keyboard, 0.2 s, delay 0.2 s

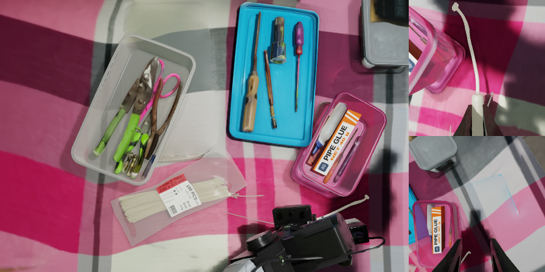R 377 674 81, 20 92 33, 87 -1 -50, 37. L 186 804 -43, 40 89 22, 16 17 -97, 14. Camera 861, 0 99 15, 100 0 0

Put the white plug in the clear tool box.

L> a55 f4 w24 q6 x14
